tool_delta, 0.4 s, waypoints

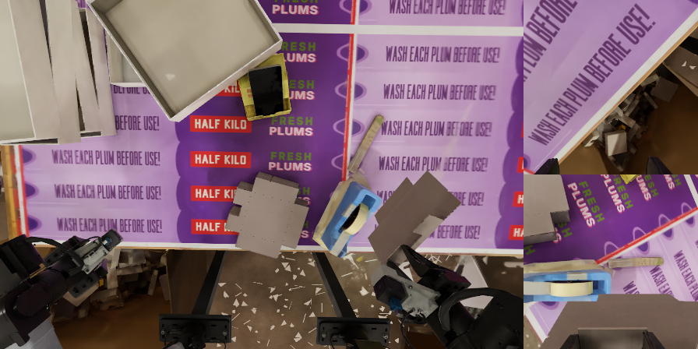R 237 520 -219, -27 85 45, 45 -30 84, 39. L -377 669 -272, 0 100 0, 62 0 -79, 56. Camera 846, -1 99 -14, 100 1 0

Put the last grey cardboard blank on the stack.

R574385531531503494489 L500500500500500500501
